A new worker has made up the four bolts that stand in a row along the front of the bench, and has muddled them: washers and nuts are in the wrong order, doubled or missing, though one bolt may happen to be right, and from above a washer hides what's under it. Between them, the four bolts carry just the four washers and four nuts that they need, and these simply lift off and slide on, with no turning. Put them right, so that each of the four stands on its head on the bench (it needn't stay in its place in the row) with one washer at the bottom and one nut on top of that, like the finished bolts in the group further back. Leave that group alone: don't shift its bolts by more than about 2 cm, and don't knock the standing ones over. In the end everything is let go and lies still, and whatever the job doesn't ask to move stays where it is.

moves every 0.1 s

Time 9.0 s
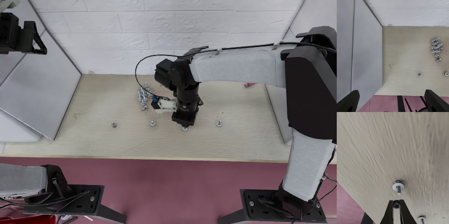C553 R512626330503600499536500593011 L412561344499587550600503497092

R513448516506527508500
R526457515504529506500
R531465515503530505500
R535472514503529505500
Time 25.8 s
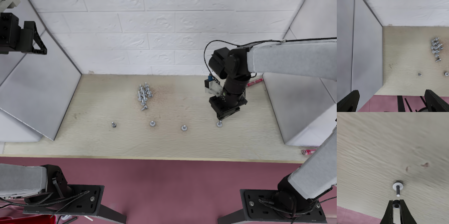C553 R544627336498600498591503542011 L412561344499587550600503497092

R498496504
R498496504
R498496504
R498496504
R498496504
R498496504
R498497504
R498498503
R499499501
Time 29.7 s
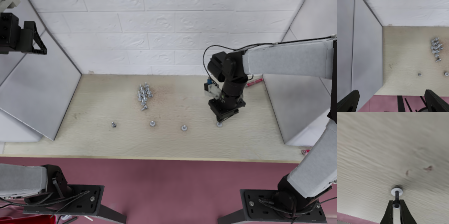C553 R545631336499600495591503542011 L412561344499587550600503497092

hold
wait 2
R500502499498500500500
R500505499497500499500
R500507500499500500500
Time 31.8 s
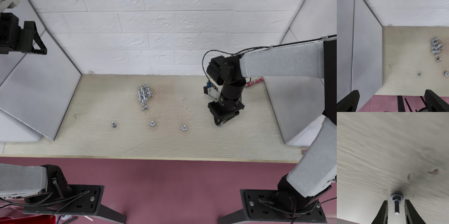C553 R545634336500600493591503542025 L412561344499587550600503497092

R494466512506500503500
R486455510507495503507
R479447506507489502507
R466451505507486502500
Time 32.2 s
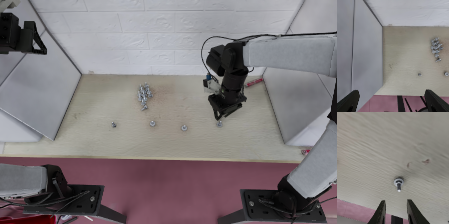C553 R542623336501600493589503545031 L412561344499587550600503497092

R457461502508484502500
R461472500507487501500
R461483497504488500500
R459489497503488499500
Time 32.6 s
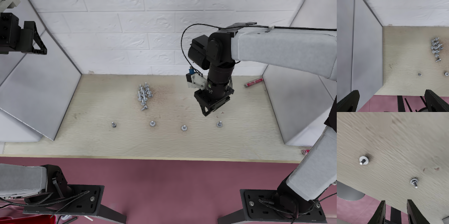C553 R529615334500600497581502559031 L412561344499587550600503497092

R460494497502489499500
R460500495502489499500
R460503495503490499500
R461506495503490499500
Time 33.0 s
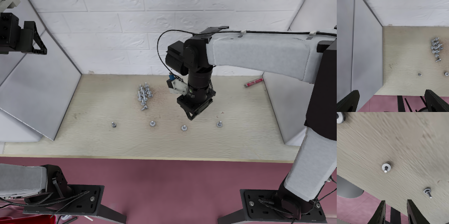C553 R517617331502600497572501569031 L412561344499587550600503497092

R474503498502494499500
R484505503502497500500
R490507507503500501500
R491512507503500501500
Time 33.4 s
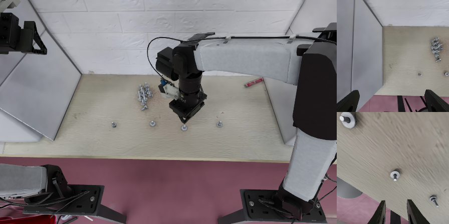C553 R513620331502600498570500572031 L412561344499587550600503497092

R494515504
R498516500
R500515498
R499513498
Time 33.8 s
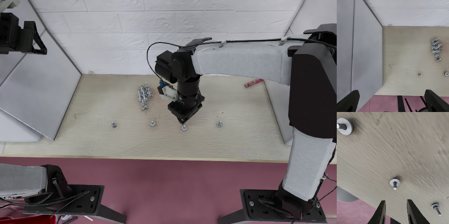C553 R512623332501600498570500572031 L412561344499587550600503497092

R499513498
R499513498
R500514498
R499512498
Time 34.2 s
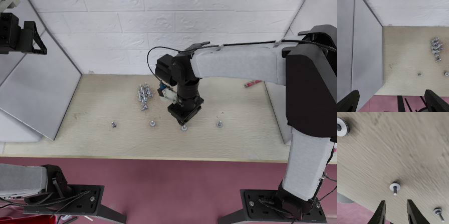C553 R512626332501600498570500571031 L412561344499587550600503497092

R500509498
R500506498
R499505498
R499504498
R499504498
R499504498
R499504498
R499504498
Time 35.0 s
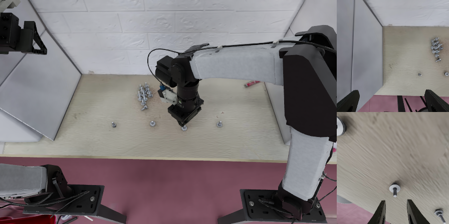C553 R512627332502600498570500571031 L412561344499587550600503497092

R499504498
R499503498
hold
hold
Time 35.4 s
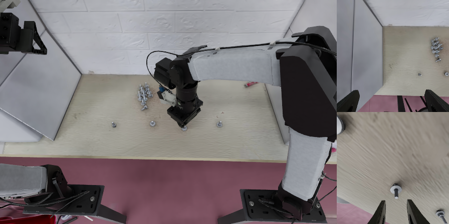C553 R512628332503600498570499572031 L412561344499587550600503497092

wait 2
R500505500
R500509500
R501512500
R501511499
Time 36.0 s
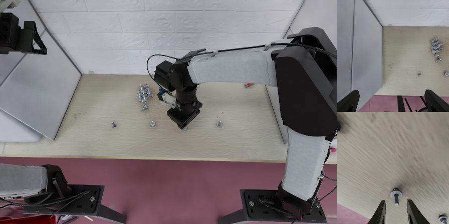C553 R511631332503600499570499572031 L412561344499587550600503497092

R500509500
R500506500
R500506500
R500507500
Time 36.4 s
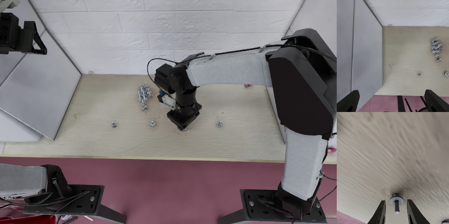C553 R511634332503600499570499572031 L412561344499587550600503497092

R501505500
R501503499
hold
hold
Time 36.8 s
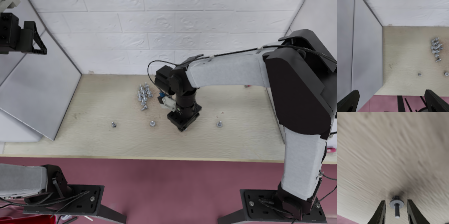C553 R512635332503600498570499572031 L412561344499587550600503497092

hold
R500499500500500500482
R500499500500500500482
R500499500500500500491
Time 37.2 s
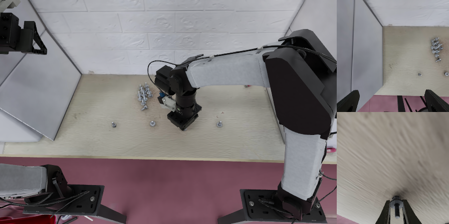C553 R512635332503600498570499572018 L412561344499587550600503497092

R500499500500500500495
R500499500500500500495
R500499500500500500495
R500499500500500500505
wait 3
R499496501501500501500 L510511498497505501460
R499492501 L521522496493510503460
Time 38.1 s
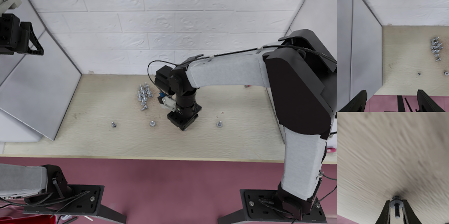C553 R512635332503600498570499572018 L413563344501588548600502495062

R499490501502500502500 L523526495492511503460
R498488502503500503500 L522528495492512505473
R498485502503500503500 L521530495492513506484
R499484501503500503500 L518528494493513505500
